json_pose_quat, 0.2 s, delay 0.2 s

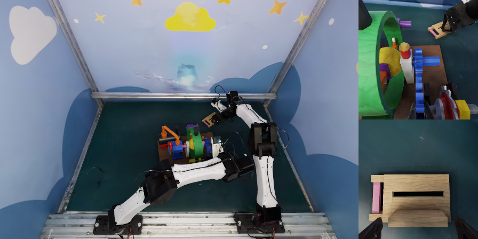R 575 -204 42, 40 31 -86, 61 -79 0, 87. L 273 -111 143, 81 14 -56, 17 -99 0, 8. Camera -132 60 879, 64 -2 -77, -1 -100 2
{"right": {"position": [0.575, -0.204, 0.042], "rotation": [0.087, -0.913, -0.313, -0.248], "gripper": 0.087}, "left": {"position": [0.273, -0.111, 0.143], "rotation": [0.039, -0.881, -0.076, -0.466], "gripper": 0.008}}

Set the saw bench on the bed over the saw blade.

{"right": {"position": [0.579, -0.201, 0.037], "rotation": [0.083, -0.914, -0.311, -0.248], "gripper": 0.088}, "left": {"position": [0.279, -0.109, 0.133], "rotation": [0.039, -0.881, -0.075, -0.466], "gripper": 0.000}}
